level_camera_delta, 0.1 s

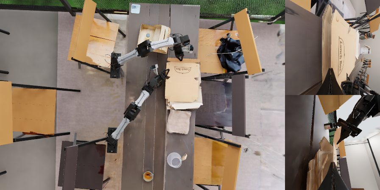R 218 1926 265, 76 8 65, 18 -98 -10, 1. L 320 1909 350, 32 69 -65, 1 -69 -73, 2. Camera 1987, 0 100 3, 100 0 0

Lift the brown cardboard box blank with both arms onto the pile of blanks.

R500500500500500500499 L501498501500500499498
